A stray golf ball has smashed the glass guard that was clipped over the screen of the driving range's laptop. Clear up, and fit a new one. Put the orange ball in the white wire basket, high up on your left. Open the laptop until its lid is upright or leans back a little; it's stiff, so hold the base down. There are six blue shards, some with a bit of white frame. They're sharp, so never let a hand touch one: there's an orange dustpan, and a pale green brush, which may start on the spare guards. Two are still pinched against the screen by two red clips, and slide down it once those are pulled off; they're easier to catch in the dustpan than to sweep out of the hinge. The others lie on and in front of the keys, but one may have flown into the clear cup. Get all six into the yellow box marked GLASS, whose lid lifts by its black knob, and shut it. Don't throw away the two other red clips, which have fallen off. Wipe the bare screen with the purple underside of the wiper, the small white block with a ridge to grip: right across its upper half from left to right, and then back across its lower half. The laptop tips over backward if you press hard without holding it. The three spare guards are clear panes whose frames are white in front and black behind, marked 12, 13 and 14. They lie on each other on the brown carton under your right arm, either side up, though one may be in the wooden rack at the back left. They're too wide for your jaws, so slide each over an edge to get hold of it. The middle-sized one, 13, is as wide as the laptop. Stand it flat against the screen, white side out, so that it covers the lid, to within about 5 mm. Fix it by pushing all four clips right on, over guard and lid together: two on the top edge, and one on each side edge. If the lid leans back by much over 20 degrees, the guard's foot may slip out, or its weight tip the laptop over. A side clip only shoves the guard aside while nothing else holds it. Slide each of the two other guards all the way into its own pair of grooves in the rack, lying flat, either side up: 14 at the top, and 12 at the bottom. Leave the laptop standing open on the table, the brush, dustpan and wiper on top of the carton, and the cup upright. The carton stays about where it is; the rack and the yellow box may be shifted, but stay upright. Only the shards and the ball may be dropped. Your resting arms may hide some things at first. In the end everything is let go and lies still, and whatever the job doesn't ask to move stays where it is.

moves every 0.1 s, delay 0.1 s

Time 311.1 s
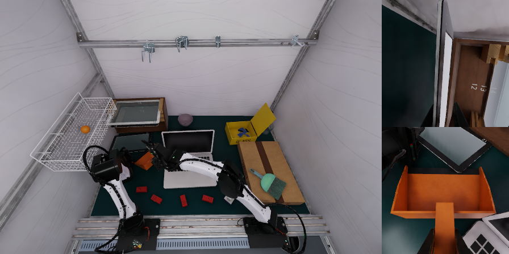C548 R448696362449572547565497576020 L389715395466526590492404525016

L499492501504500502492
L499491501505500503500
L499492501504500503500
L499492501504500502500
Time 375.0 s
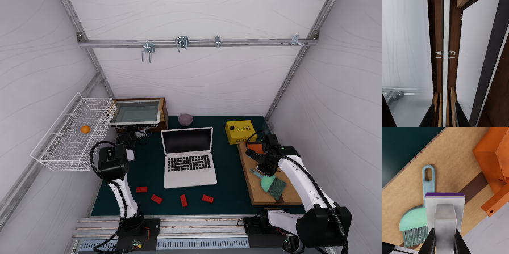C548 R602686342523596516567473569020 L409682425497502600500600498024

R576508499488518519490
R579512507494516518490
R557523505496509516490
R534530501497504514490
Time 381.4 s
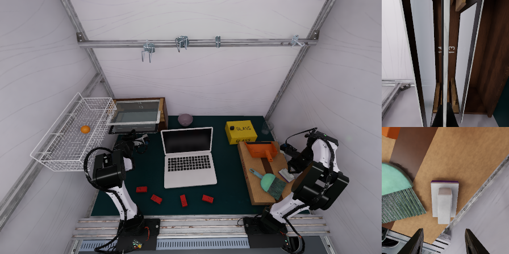C548 R632689342502600498587500550047 L409682407498501600500600499005

L506496460504502502496
L507501460502503501496
L507505460500503501496
L506509460498503501496
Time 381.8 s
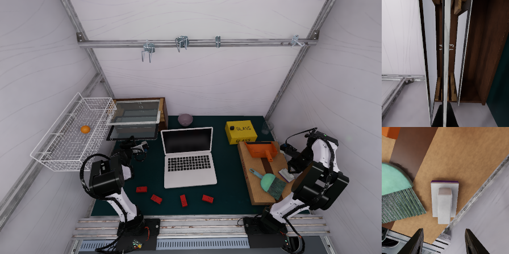C548 R632689342502600498587500550047 L411683395499502600500600498005

L504509460496502501496
L504499460498503502496
L504492460499503502496
L505496459498504502496
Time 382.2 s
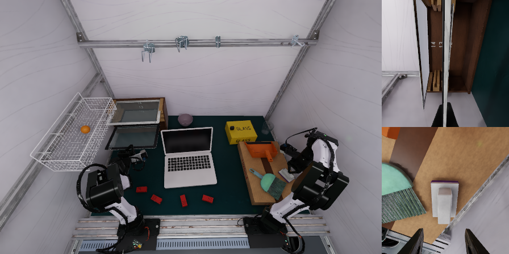C548 R632689342502600498587500550047 L410686382499509600504600491005

L507499461497505502496
L507500474498505502496
L505494479500504504496
L503490482503503506496
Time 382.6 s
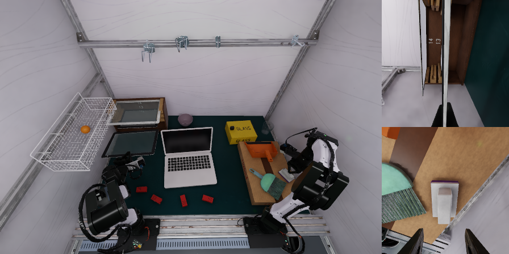C548 R632689342502600498587500550047 L410686372500514599507599486005

L500487480504502507496
L501486483505502507496
L503489490504503507496
L501486490505502508496
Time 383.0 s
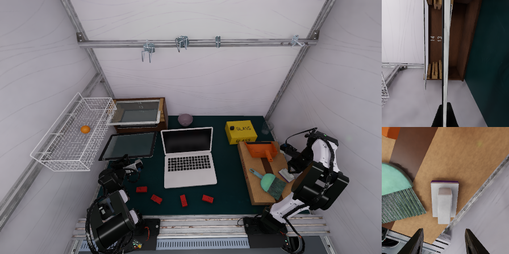C548 R632689342502600498587500550047 L409684366498513599507599488005

L497481488506500509496
L496481490507500510496
L500485495506501509496
L503493499504502508496
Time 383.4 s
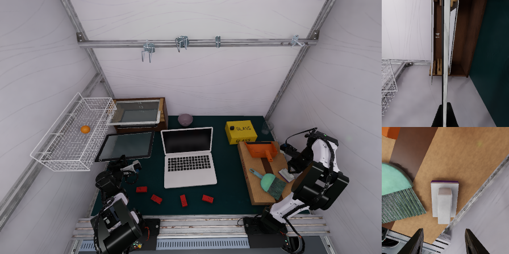C548 R632689342502600498587500550047 L407680364496510599506599491005

L504494499503502507496
L503494499503502507496
L503494500503502508496
L503492500504502507496
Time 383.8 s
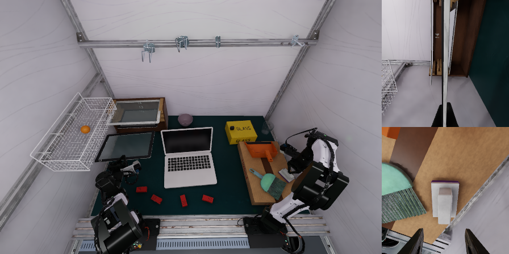C548 R632689341501600498587500550047 L407681363497511599505599490005

L502492500504502506496
L501492500504501504496
L500493501503500503496
L499496500
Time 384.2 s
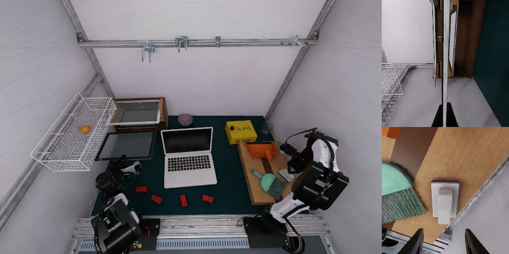C548 R632689341501600498587500550047 L408679363498507600500600493005

hold
hold
L499502500
L499502500
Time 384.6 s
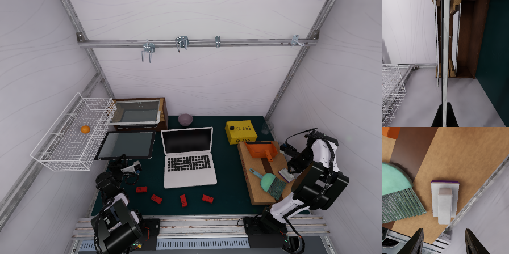C548 R632689341501600498587500550047 L408679363498506600499600494005

L499502500
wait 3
R500504502502505495500 L502501499497496492496
R499509504503511491500 L505501497494492486496
R485508506508515486493 L506494495495491481496
R472504511513517483493 L505489493496491478496
R452499516521516483488 L502488493496490476496
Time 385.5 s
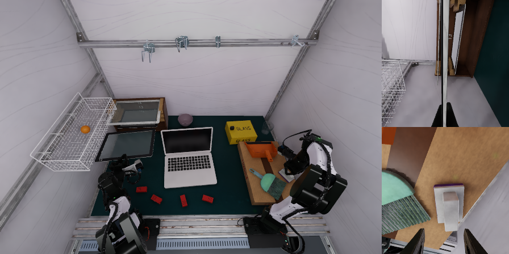C548 R625693341509600501591491541041 L411675361493507599510599493005

R442496520527517484492 L502483494497490475496
R435496524533516490488 L503478493498490475496
R432495527537516496492 L502476492499489474496
R430494528539516506490 L503473492498489474496
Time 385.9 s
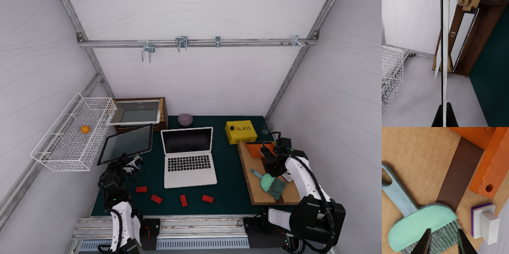C548 R600695343520595526590472533025 L413669359487509599530595495005

R427491530541515513494 L505471492498489474496
R427489529539516522490 L508468494498490474496
R426487528538516528492 L510466494497490475496
R429485527533517534491 L513463495496491476496
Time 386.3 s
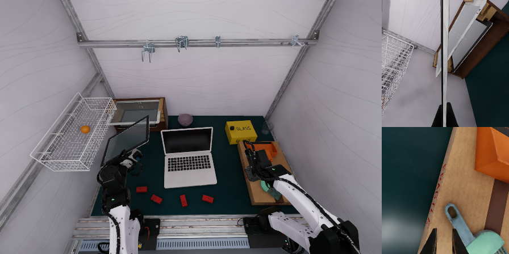C548 R574697345508584554595478521013 L417658358483512598551586498005

R430484526530517537495 L515461495495491478496
R434480525526518541500 L520457497494493481496
R434479523523518543500 L525456498492495483496
R437479521519518545493 L527456498490497487496
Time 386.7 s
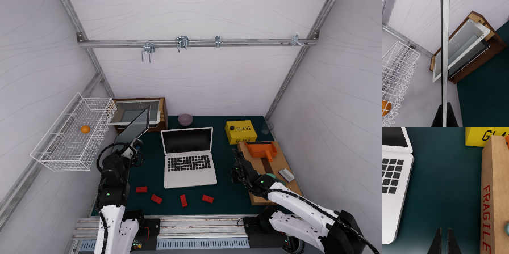C548 R553698347487571569599507511006 L427643359486519597566575495005

R438478520517518546493 L528457496490498490496
R441478519514518547500 L527462494488500493496
R442477518512517548500 L527466491487502495496
R443473517510517549500 L527471488486506497496
